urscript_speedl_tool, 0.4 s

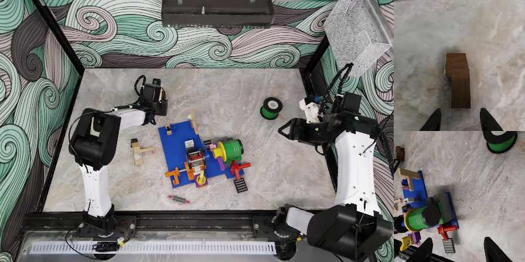R 307 669 359, -41 81 42, 89 45 0, 58. L -159 851 598, 9 72 69, 99 2 -14, 46. Camera 890, 1 88 48, 100 -1 0

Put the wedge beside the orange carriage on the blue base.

speedl(in_tool([0.000, 0.000, 0.000, 0.00, 0.00, 0.00]), a=5) # right
rq_move(98) # right
speedl(in_tool([-0.002, 0.000, 0.031, 0.00, 0.00, 0.00]), a=5) # left
rq_move(129) # left
